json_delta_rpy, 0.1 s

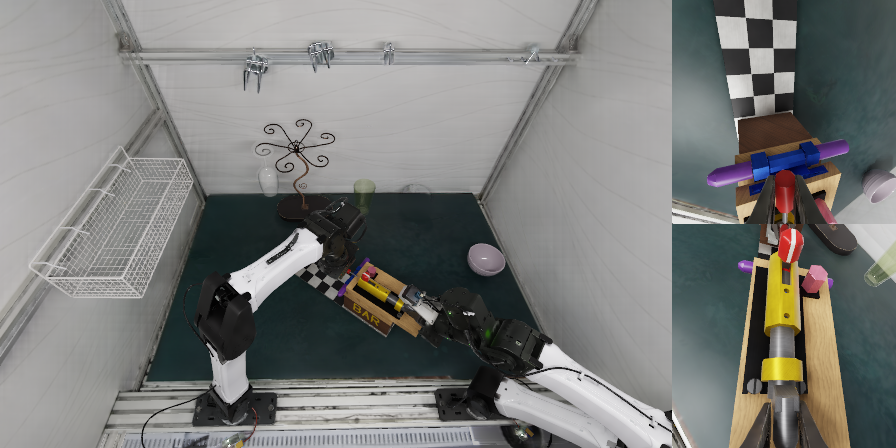R 178 -143 179, 59 45 -67, 76 -59 27, 19. L 311 29 171, 25 -20 -95, 75 -58 32, 13. Camera -135 66 887, 64 -2 -76, -2 -100 1

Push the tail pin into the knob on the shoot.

{"right": {"grip": 0.15}, "left": {"grip": 0.00}}
